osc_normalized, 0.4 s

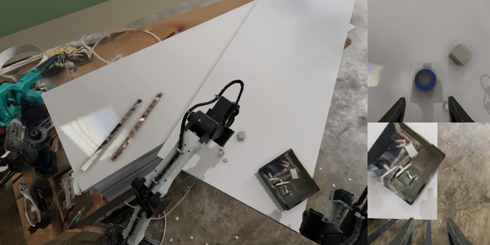R 307 -258 325, 53 -2 -85, -5 -100 -1, 42. L 484 80 274, 48 -17 -86, -31 -95 1, 55. Camera 97 52 970, 46 21 -86, 42 -91 0

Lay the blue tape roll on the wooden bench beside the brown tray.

[0.000, 0.000, 0.000, 0.000, 0.000, 0.000, 0.10, 0.093, -0.009, -0.171, 0.023, 0.044, 0.026, -0.18]
